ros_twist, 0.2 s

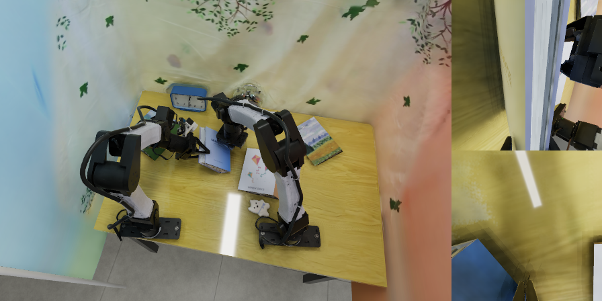R 316 -27 29, -1 -1 -100, -42 -91 2, 0. L 257 69 83, 3 -82 -57, 5 -57 82, 25. Camera -199 -29 952, 48 2 -88, 5 -100 0

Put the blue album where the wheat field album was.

right_twist: {linear: {x: 0.001, y: -0.045, z: 0.026}, angular: {x: 0.00, y: 0.00, z: 0.00}}
right_gripper: {position: 0.000}
left_twist: {linear: {x: 0.008, y: 0.002, z: 0.050}, angular: {x: -0.02, y: -0.04, z: -0.06}}
left_gripper: {position: 0.000}
